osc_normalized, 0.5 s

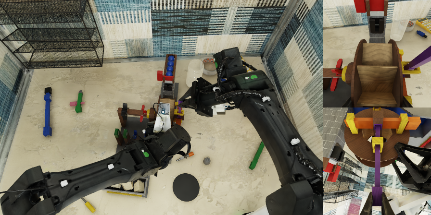R 358 -122 243, 22 69 -69, -98 16 -15, 13. L 335 -65 146, 81 -13 -57, -17 -99 -1, 58. Camera 19 -46 827, 49 -2 -87, -5 -100 -1

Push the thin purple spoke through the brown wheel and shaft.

[0.002, 0.000, -0.001, 0.000, 0.000, 0.000, 1.00, 0.000, 0.000, 0.000, 0.000, 0.000, 0.000, 0.64]
